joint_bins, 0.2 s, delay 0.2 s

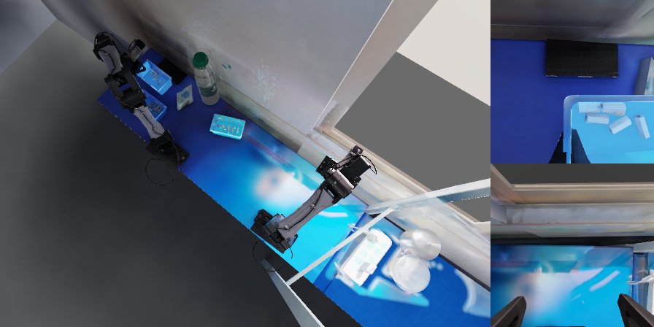R joints -13 77 99 -85 -5 -12, 275 -354 302, 46 0 -89, 1 -100 1, 92. L joints 67 107 88 -67 30 67, 211 611 117, 46 -15 -87, -4 -99 15, 3. Camera -108 -222 1348, 19 14 -97, 60 -80 0

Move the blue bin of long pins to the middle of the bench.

128 128 128 128 128 128 255 128 129 128 128 128 128 0
